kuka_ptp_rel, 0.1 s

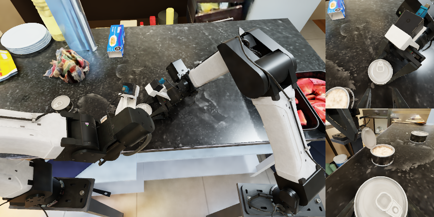R joints 35 138 79 -9 -74 -65, 271 77 20, -46 85 -26, 88 47 -3, 64. L joints -69 74 29 -10 -45 -43, 211 92 98, 81 -14 -58, -18 -98 -2, 33. Camera -80 -1 562, 56 3 -83, 3 -100 -1

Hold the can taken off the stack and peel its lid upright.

R: PTP_REL {A1 0.00, A2 0.00, A3 0.00, A4 0.09, A5 0.03, A6 0.08}
R: GRIP(23.1)
L: PTP_REL {A1 1.44, A2 -1.20, A3 0.37, A4 -0.05, A5 1.18, A6 2.11}
L: GRIP(32.3)
